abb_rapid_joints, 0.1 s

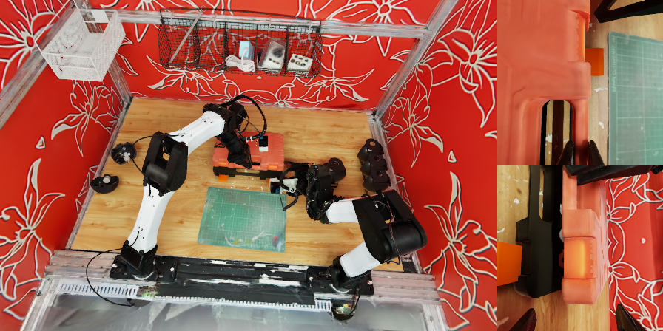R joints 21 90 22 41 -12 -80, 347 -137 87, 75 50 -43, 49 0 87, 61. L joints -29 133 114 -66 32 57, 368 2 83, -20 -51 -84, -97 1 23, 12. Camera -153 -9 897, 54 1 -84, 6 -100 2
T_ROB_R: MoveAbsJ [20.9,89.8,22.5,41.3,-11.8,-80.0], vmax, fine, tool0;
T_ROB_R: g_MoveTo 61.5;
T_ROB_L: MoveAbsJ [-29.0,133.1,113.7,-66.0,32.5,56.8], vmax, fine, tool0;
T_ROB_L: g_MoveTo 11.5;

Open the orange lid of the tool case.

T_ROB_R: MoveAbsJ [22.6,97.4,27.5,45.6,-9.9,-79.1], vmax, fine, tool0;
T_ROB_R: g_MoveTo 60.1;
T_ROB_L: MoveAbsJ [-29.2,133.2,114.1,-66.9,32.3,56.4], vmax, fine, tool0;
T_ROB_L: g_MoveTo 0.0;
